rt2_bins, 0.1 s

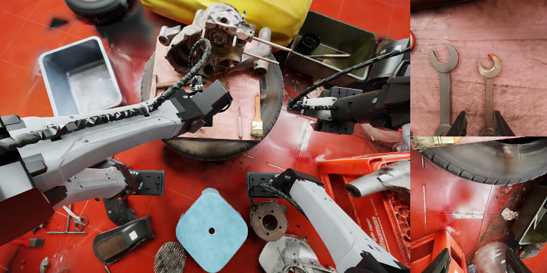R 208 -308 371, 28 -8 -96, 95 -13 28, 59. L 239 32 267, 38 0 -92, -1 -100 -1, 30. Camera 55 0 777, 20 1 -98, 2 -100 -1

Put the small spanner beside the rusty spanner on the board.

0 128 128 128 128 128 128 92 127 138 128 129 134 127 171
